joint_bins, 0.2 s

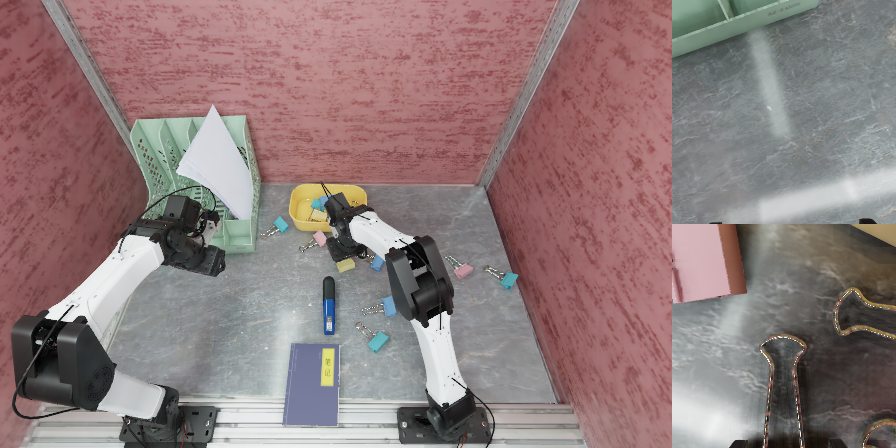R joints 27 128 100 -47 1 4, 435 -84 31, 23 9 -97, 39 -92 0, 37. L joints -8 86 71 -56 2 5, 328 251 146, 31 -8 -95, -23 -97 1, 60. Camera -117 -64 886, 61 0 -79, 0 -100 0

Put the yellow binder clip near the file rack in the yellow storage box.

128 129 128 129 128 128 101 128 128 128 128 128 128 165
